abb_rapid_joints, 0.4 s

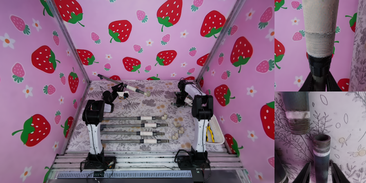R joints -1 131 106 -66 0 106, 441 -310 17, 0 1 -100, -96 29 0, 38. L joints -5 124 60 73 28 77, 543 180 174, 83 -54 13, 2 -20 -98, 22. Camera -133 45 894, 64 1 -77, -1 -100 -2
T_ROB_R: MoveAbsJ [-0.5,131.0,106.0,-66.0,-0.4,105.5], vmax, fine, tool0;
T_ROB_R: g_MoveTo 38.3;
T_ROB_L: MoveAbsJ [-5.0,123.6,60.4,73.4,28.3,76.9], vmax, fine, tool0;
T_ROB_L: g_MoveTo 21.6;

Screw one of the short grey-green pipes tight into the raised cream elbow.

T_ROB_R: MoveAbsJ [-0.4,131.5,103.4,-62.8,-0.9,105.2], vmax, fine, tool0;
T_ROB_R: g_MoveTo 33.2;
T_ROB_L: g_MoveTo 0.0;
